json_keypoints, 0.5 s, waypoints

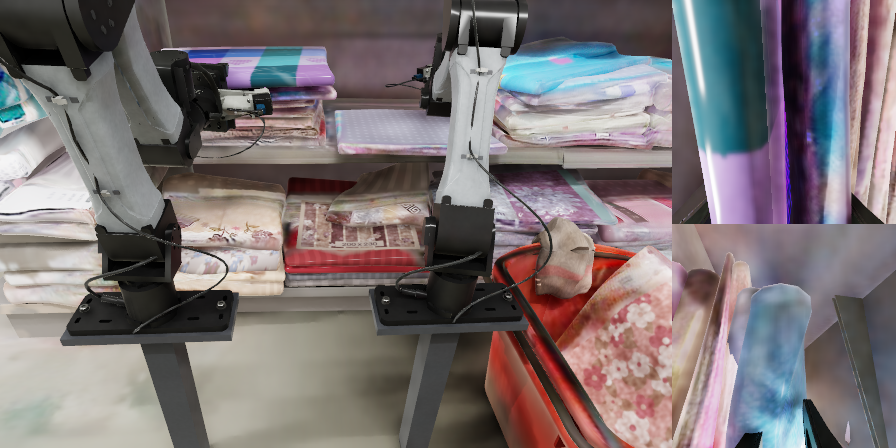R 533 -403 117, 71 -70 7, 5 15 99, 25. L 369 139 115, 96 -27 9, 8 -5 -100, 65. Camera -415 3 319, 84 -8 -54, -8 -100 3
{"right": {"points": [448.5, -318.5, 108.4, 532.2, -406.3, 95.1, 534.3, -399.6, 139.4]}, "left": {"points": [253.8, 171.1, 104.5, 372.3, 137.0, 72.7, 365.5, 140.9, 157.8]}}

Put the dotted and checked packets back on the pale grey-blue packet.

{"right": {"points": [441.3, -327.2, 115.5, 517.9, -420.0, 115.4, 518.7, -417.3, 135.2]}, "left": {"points": [253.7, 171.1, 104.5, 372.2, 137.1, 73.2, 365.5, 140.9, 157.2]}}
